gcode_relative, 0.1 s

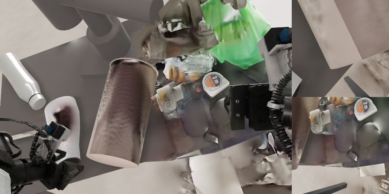R 271 -163 326, 45 48 -75, 29 -87 -39, 94. L 182 286 140, 43 -30 -85, -45 -89 8, 71. Camera 19 -172 846, 42 34 -84, 16 -94 -30

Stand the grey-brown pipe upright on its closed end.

T2 G91 G1 X0.7 Y1.1 Z-0.3 A-0.1 B-0.8 C-0.7 S71.5
